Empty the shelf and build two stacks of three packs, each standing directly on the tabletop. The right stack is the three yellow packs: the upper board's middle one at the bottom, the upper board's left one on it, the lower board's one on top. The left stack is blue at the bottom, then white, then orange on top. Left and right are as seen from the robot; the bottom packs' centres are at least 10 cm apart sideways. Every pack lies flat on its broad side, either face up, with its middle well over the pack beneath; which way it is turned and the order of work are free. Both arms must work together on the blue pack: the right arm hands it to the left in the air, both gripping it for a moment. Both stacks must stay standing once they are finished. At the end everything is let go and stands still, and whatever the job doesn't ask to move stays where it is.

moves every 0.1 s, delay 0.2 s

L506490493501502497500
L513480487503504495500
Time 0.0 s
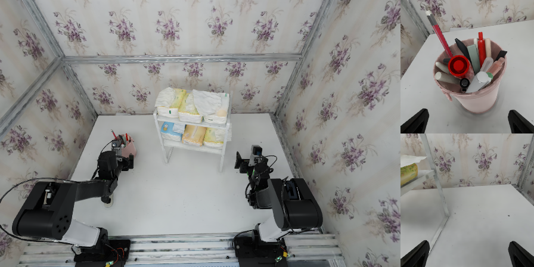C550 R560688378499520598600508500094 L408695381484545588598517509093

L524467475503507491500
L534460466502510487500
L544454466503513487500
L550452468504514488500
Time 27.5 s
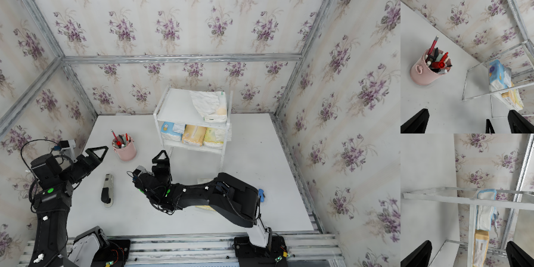C550 R467680365504517598500401517088 L406659358535531588567425499093

R501494503503504500500 L499501500
R501496502502503500500
R501498502502503500500
R501499502
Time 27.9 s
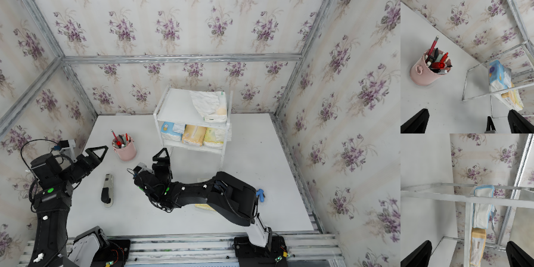C550 R467678366507515599501401515088 L406659358535531588567425500093

hold
hold
hold
hold
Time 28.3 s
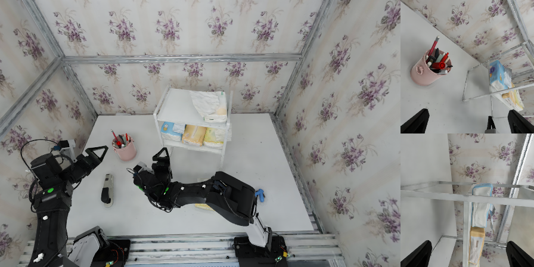C550 R468678366509514599501401514088 L406659358535531588567425500093

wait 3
R502500512
R503500524
R505500537
R504501544499497500500
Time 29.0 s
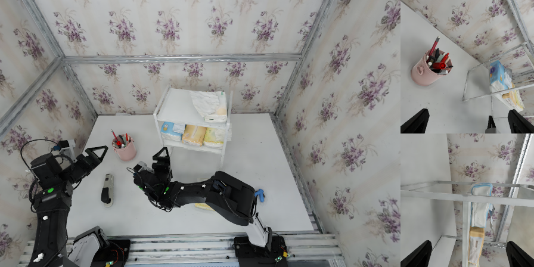C550 R468677368510513599501401513088 L405659358535531588567426500093

R502500545499495500500
R500500545499494500500
R498499543500494501500
R497500542500494501500
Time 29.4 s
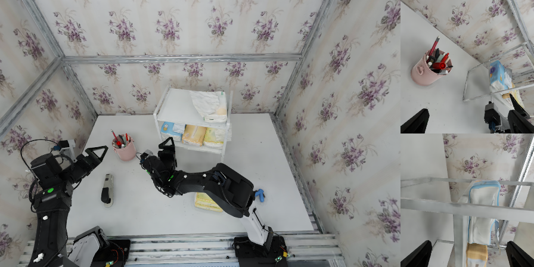C550 R473678382513514598501401514088 L405659358535531588567426500093

R495508528500494500500
R493516515499494500500
R491521503499495500500
R491523499499495501500
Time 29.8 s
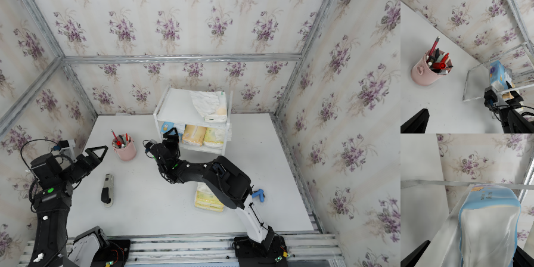C550 R475679395513514598501401514088 L405659358535531588567426500093

R492519497499496500500
R494518496498496498500
R503517494497496497500
R512517493496496496500
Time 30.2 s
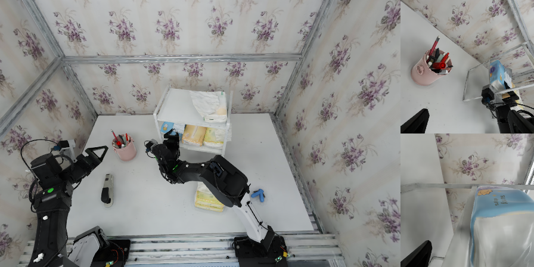C550 R475681397512512599504401511088 L405659358535531588567425500093

R518518491496496496500
R522517489495496494500
R518517492495497494500
R513517495495498494500
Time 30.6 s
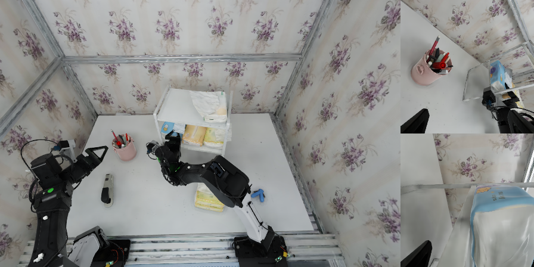C550 R476681395509510599506401510088 L405659358535532588567425500093

R509516497495499494500
R509516497495499494500
R508516497495499494500
R508515497495499495500
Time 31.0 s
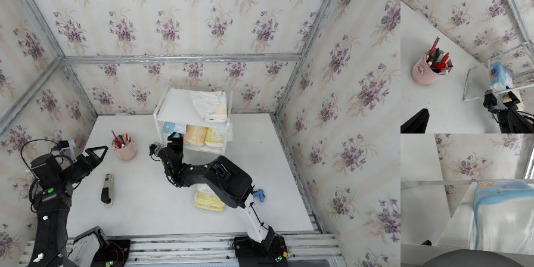C550 R478681395508510599506401510088 L405659358535532588567425500093

R508515497495500495500
R507515498495500495500
R505514498495501495500
R504513499496501496500
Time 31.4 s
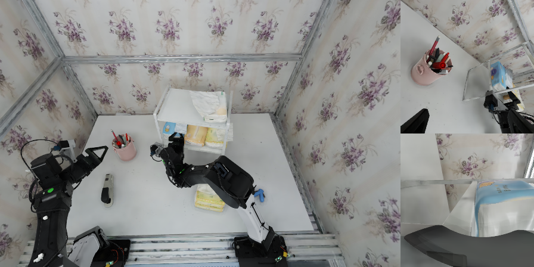C550 R479682394506511599505401510088 L405659358535531588567425500093

R503513499496501496500
R503512499497501496500
R503511499497501496500
R503511499497501497500
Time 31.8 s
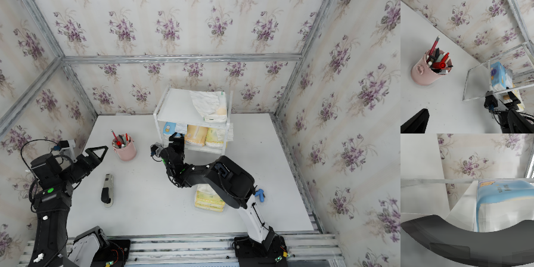C550 R479682394506512599505401511088 L405659358535531588567425500093

R503511499497501497500
R502510499498501497500
R502509499498501497500
R502508500498501497500
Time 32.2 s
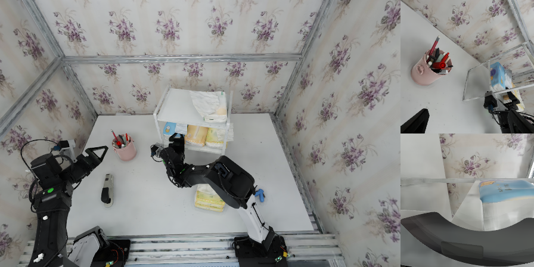C550 R479683394507512599504401512088 L405659358535531588567425500093

R502507500
R502506500
R502506500
R502506500
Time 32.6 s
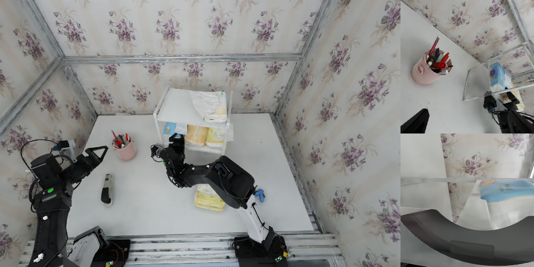C550 R480683394507513599503401513088 L405659358535531588567425500093

R502506500
R502506500
R502506500
R501506500
R501506500
R502506500
R501505500
R508506496
R514505493
R511506484
R504506478
R497506474
R494506469
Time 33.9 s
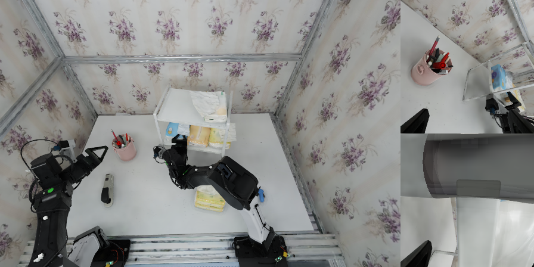C550 R483683392508514599503401513088 L405659358535531588567425500093

R490505466
R487506464
R485506465499496499500
R484506466499495499500
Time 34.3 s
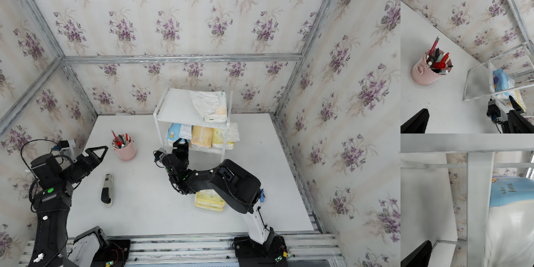C550 R485683385512513598503401512088 L405659358535531588567425500093

R483497475502495500495
R483489483506495501495
R483481488508494501490
R483475490510494501490
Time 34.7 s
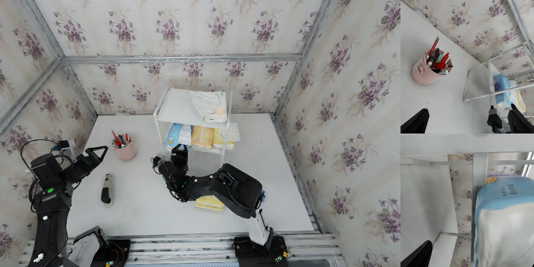C550 R485683378514511598503401511085 L405659358535531588567425500093

R483474492510494501490
R483473494510494500490
R482474495509494503490
R482476494508494505490
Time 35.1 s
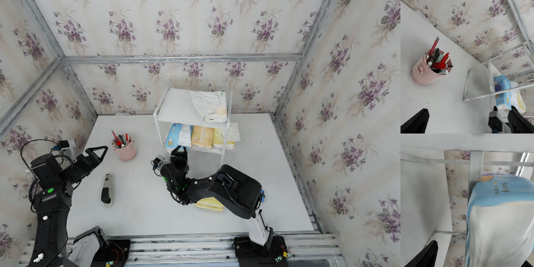C550 R486681377514507599497400507072 L405659358535531588567425500093

R482478494507494507490
R482480494506494507490
R482481494506494507490
R482483494505494507490
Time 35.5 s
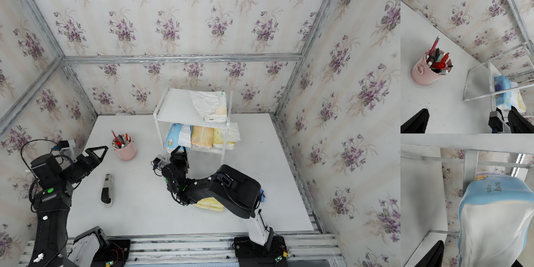C550 R486679377514504599494400505058 L405659358535531588567425500093

R483485495505494507490
R486487497504495507490
R491488500503497506490
R495489502503498505490
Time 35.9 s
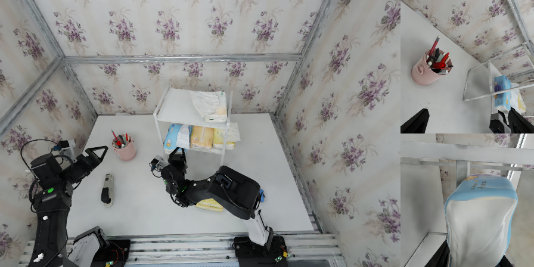C550 R483678375512502599495400503044 L405659358535531588567425500093

R497491502502499504490
R499492502502500504490
R501493502501501503490
R502494501501501503490
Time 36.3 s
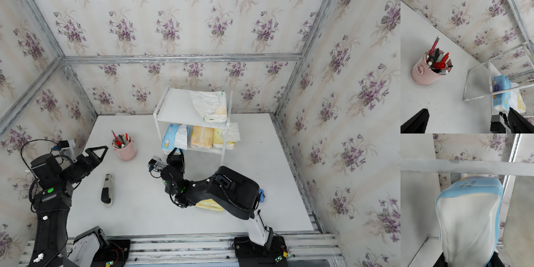C550 R481677375508501600497400501033 L405659358535531588567425500093

R503494501501501503495
R503495501501502503495
R503495501501501502495
R502495501501501502505
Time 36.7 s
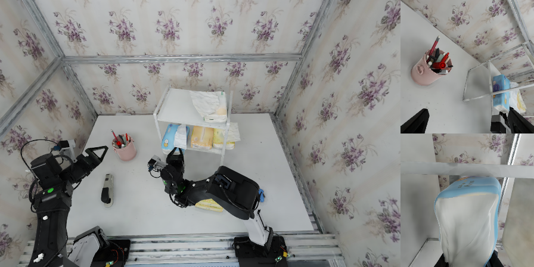C550 R480676375508501600498400501032 L405659358535531588567425500093

R502495500
R501495500
R501495500
R501496500
R500496500
R500496500
R501496500
R501496500
R500497500
R500497500
R500497500
R500498500
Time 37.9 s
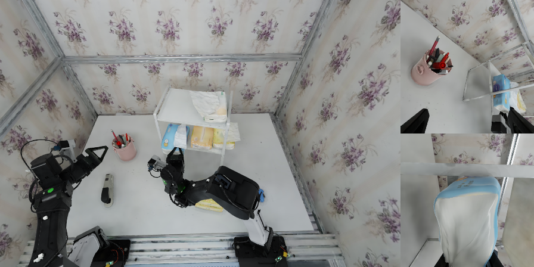C550 R480676375508501600499400501031 L405659358535531588567425500093

R501498500
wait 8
R500494500
R500488500
R502476495
R503469491
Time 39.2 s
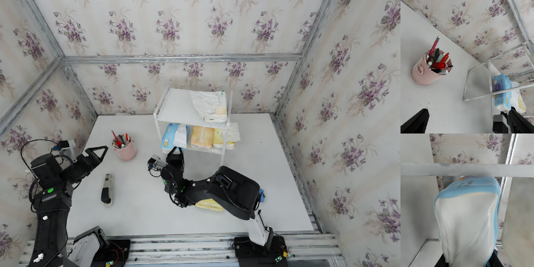C550 R480674375508500600500400500031 L405659358535531588567425500093

R504475469
R503485449498499497500
R497501430497488495500
R497513425497478492500
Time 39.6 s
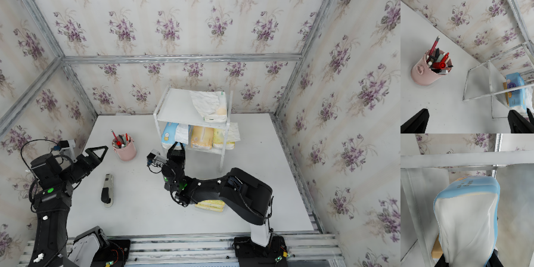C550 R482660368508498600506400497031 L405659358535531588567425500093

R492515445498468492500 L510499496500505494500
R483511466499461494500 L520499491500511488500
R477508484500460495500 L535498483498518478500
R477510491500461494500 L547500477495523469500
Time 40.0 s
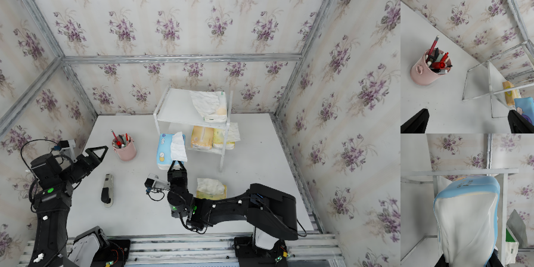C550 R481661348485499599504400499031 L406658358537531588566425499093

R478511494500462494500 L552501475492527465500
R478512494500463494500 L553499475491528465500
R479513495500465493500 L552495476492529469500
R481515496500467493500 L550493476492530472500
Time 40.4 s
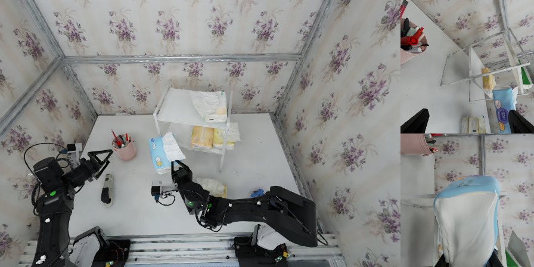C550 R478659347454497589506400500031 L417658353559521578544410492093

R485516497500472493500 L541493479492526477500
R488516497499476493500 L532494482492521481500
R490516494499482493500 L525495485493517486500
R491516492499487494500 L522496486494516488500
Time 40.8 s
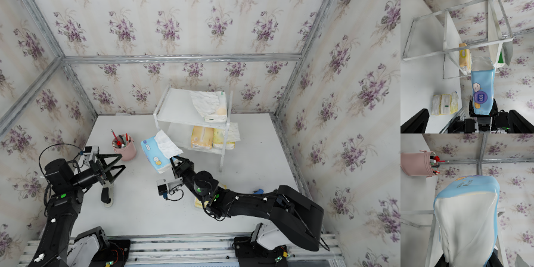C550 R475658350433497574505400500031 L431657347581508558517402490093

R493514492499492495500 L519502488491514490500
R495513495499495495500 L517508488488512490500
R497513497499497495500 L512508491490508493500
R498513498499497495500 L507507493493505496500
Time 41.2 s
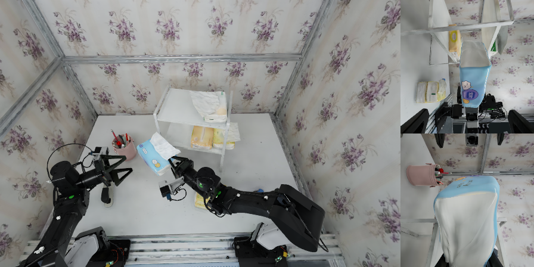C550 R473659348425498567504400500031 L437657344590501544503400497093

R499512499499498496500 L504503496496503498500
R500510500499499497500 L503503497497502498500
R500509500 L503503498497502498500
R500508501 L503504498497502499500
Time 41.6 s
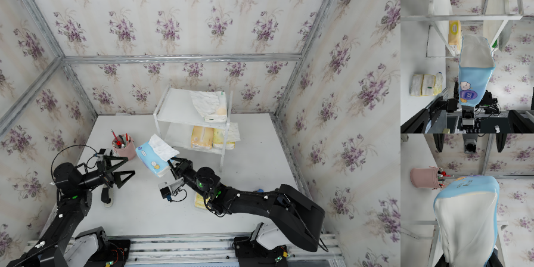C550 R473660348424499564501400501031 L439658343591500542500400501093

R500506501 L502505498497501499500
R500505501 L501505498
R500503501 L501504499
L501503499
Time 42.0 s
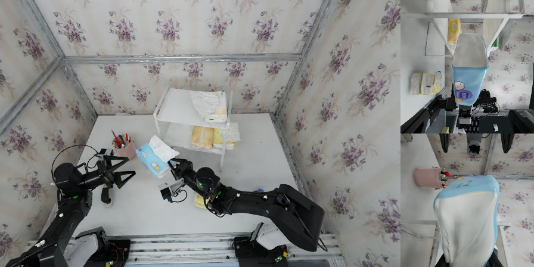C550 R473661348423501564500400501031 L439658342591500541499400502093

hold
hold
hold
hold
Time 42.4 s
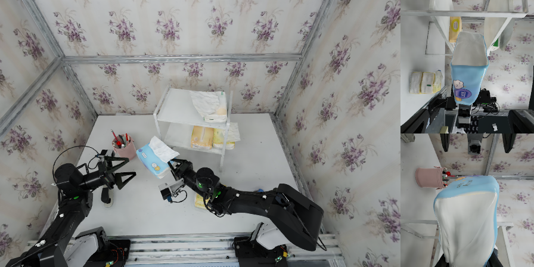C550 R473662348423502564499400502031 L440659342592500540499400503093

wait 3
R501505500497500495500 L508500506500501500500
R501511499493500491500 L516501512500502500500
R500502499493500492500 L523501516
R499484500496500496500 L522497520
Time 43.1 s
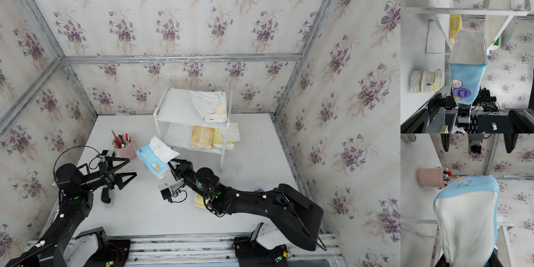C550 R473665348424507564495400504031 L443660341593501537499400504093

R498476500 L521492521505496501500
R499479500 L520486520507496501500
R500488500 L518486520507496500500
R500491500 L516487520507496500500
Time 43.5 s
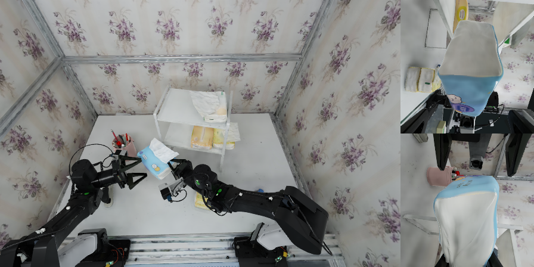C550 R473664348424512564491401507031 L452663344594502533499400509093

R499488500 L509488517506495500500
R499487500 L503487514506495500500
R499486500501500503500 L499486511507496500495
R500488499 L499487509506497500495
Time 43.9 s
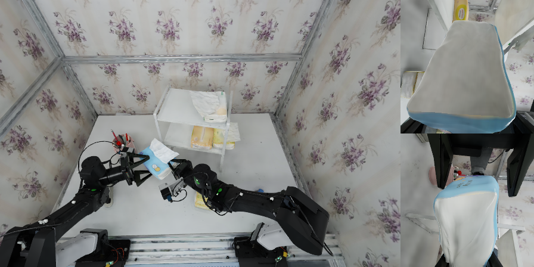C550 R473665348425514564489401509031 L456663347594503534500400509093

R500494499 L499487507506498500490
L499487506506499500490
L499490505505499500490
L500493503504499500490
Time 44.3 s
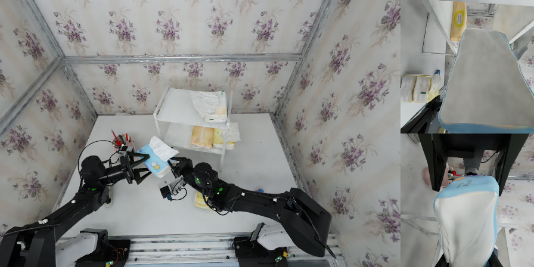C550 R473661348424511564492401508031 L456661348593502536500400507081

L500498502502499500490
L500499501501500500490
L500500500501500500490
L500500500501501500490
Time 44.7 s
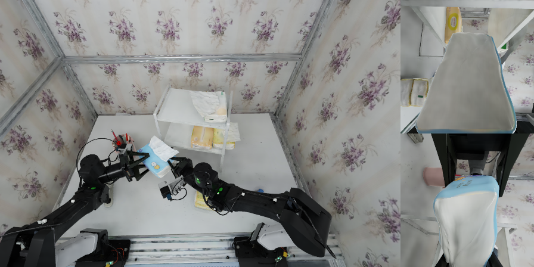C550 R473661348424511564492401508031 L456660349593501537500400504067

L500500499500501500490
L500501499500501500490
L500500499500500500490
L500500499500500500490
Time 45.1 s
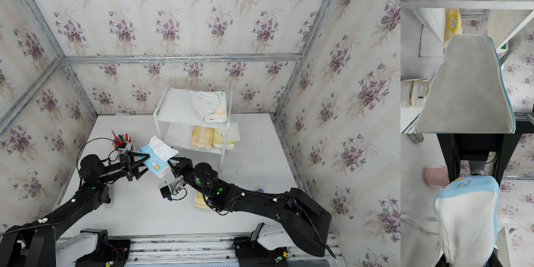C550 R473661348424511564492401508031 L456660350593501537500400503054

L500501499500500500490
L500501499499500500490
L500501499499500500490
L500501499499500500490
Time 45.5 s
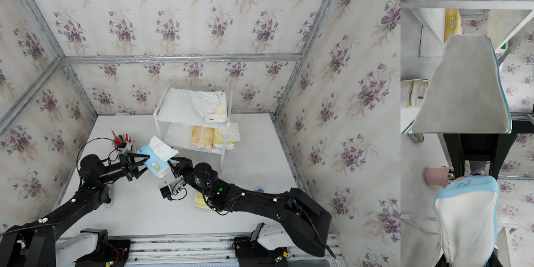C550 R473661348424511564492401508031 L456660350593501537500400503041

L500501499499500500495
L500501499499500500495
L500501499499500500495
L500501499499500500505
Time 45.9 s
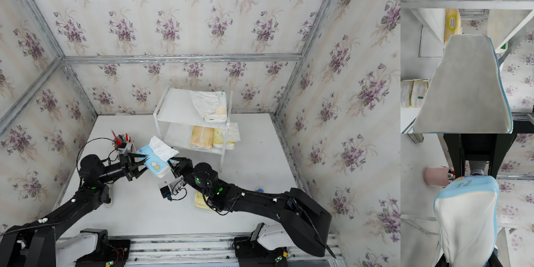C550 R473661348424511564492401508031 L456660350593501537500400503039

hold
hold
hold
hold
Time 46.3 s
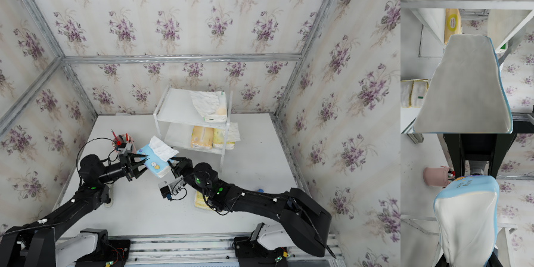C550 R473661348424511564492401508031 L456660350593501538500400503039

R500501500500500500540
R500501500500500500540
R500502500499500499540
R500503500499500499524
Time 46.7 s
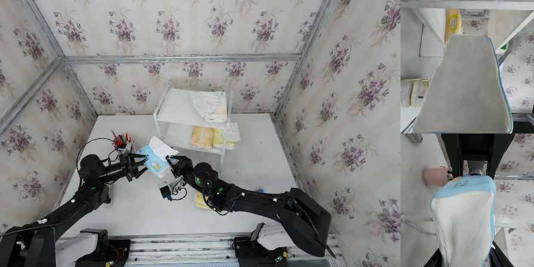C550 R473661348424510564493401507058 L456660350593501538500400504039

R500502500499500499516
R500502500
R500502500
R500502500
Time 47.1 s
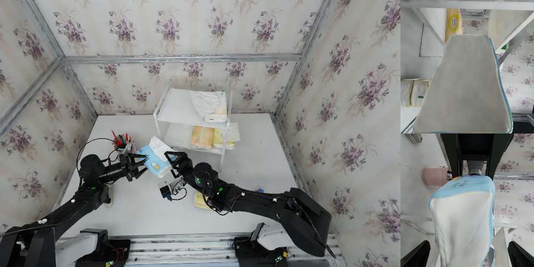C550 R473661348424510564493401507093 L456660349593501538500400504039

R500502500
R510501493
R519500485
R533503478498501500500
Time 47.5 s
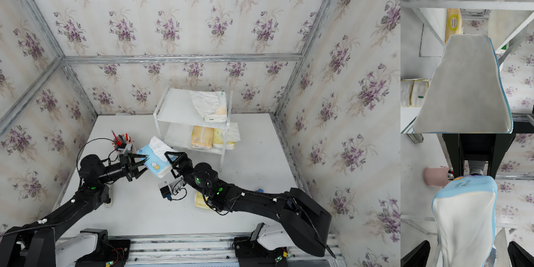C550 R473661348424511564492401508093 L456660349593501538500400504039

R543506474495501500500
R553513486483505508500
R560519497470507515500
R559522507466509518495 L497515500492495503500
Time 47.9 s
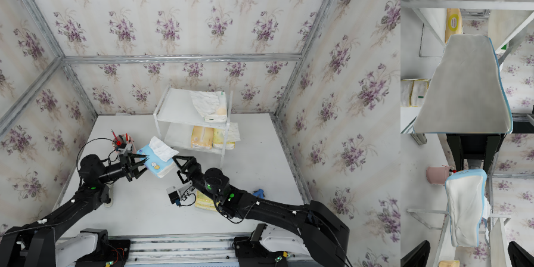C550 R485659340424510565496401510093 L456660349593501538500400504039

R553522507467507518495 L495531500483490506500
R543521502470504517490 L491538501481483510500
R539520501472503517490 L488542504481478512500
R534519499474502517490 L483542508483473514500
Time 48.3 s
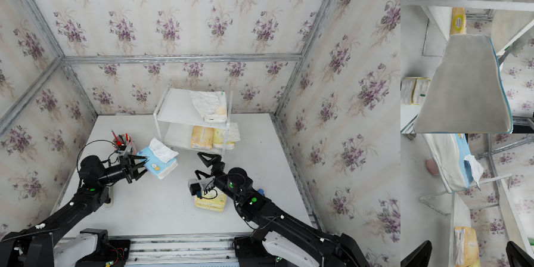C550 R503660345431513571516407532087 L455662348591505540501400509039

R533519499475502516490 L480543510483469514500
R530519499477501515490 L478546511481466513500
R529518499477501515490 L476548511479464511500
R527518499478500515490 L478557508476467509500
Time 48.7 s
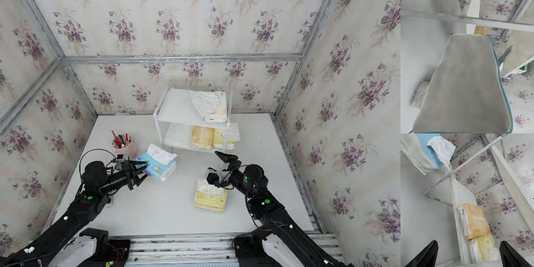C550 R519661349436516575537421549070 L453672348577522560508403524039

R526518499479500516490 L480563504476469507500
R525516503479499517490 L483556506484475504500
R525516507479499518490 L486544511494481501500
R525515512479498518490 L488529514500486499500
